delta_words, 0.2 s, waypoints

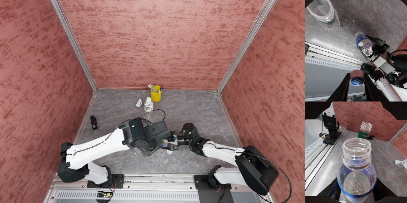R 68 746 305, -94 34 5, -4 -26 96, 58. L 22 620 228, 27 94 19, 81 -33 48, 29. Camera 875, 1 77 64, 100 -2 0

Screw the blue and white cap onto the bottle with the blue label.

R right 4 down 10 away 2 tipnear 1 cw 1 tipright 2 close 39 L right 3 up 25 away 38 tipaway 2 ccw 6 tipright 2 close 29
